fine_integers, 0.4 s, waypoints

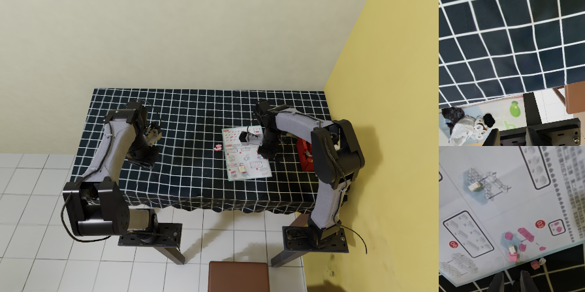R 309 -133 35, 0 -1 -100, 95 -32 0, 16. L 201 293 137, -1 0 -100, -25 -97 0, 25. Camera -174 30 879, 52 2 -85, 3 -100 -1
30877,-13306,3508,25441,18342,-62,1650,20082,29289,13703,-31134,4026,152,2540

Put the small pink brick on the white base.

30930,-13229,2351,25439,18381,-232,1758,20084,29271,13703,-31148,4028,148,2620
